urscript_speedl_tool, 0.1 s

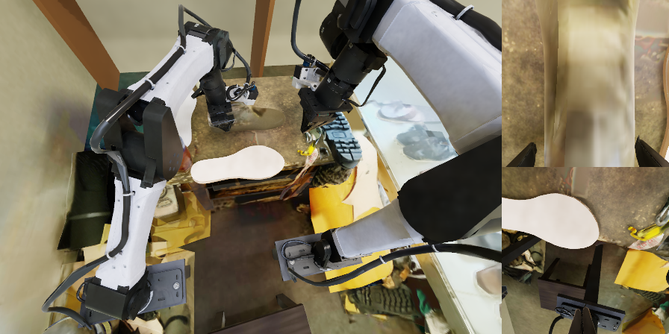R 161 359 272, -17 98 -9, 93 19 32, 0. L -42 495 398, 18 98 2, 24 -3 -97, 83. Camera 557, 8 91 42, 100 -9 0

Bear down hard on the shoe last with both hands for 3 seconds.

speedl(in_tool([0.000, 0.000, 0.000, 0.00, 0.00, 0.00]), a=5) # right
rq_move(255) # right
speedl(in_tool([-0.005, 0.010, 0.050, -0.09, -0.05, -0.01]), a=5) # left
rq_move(39) # left
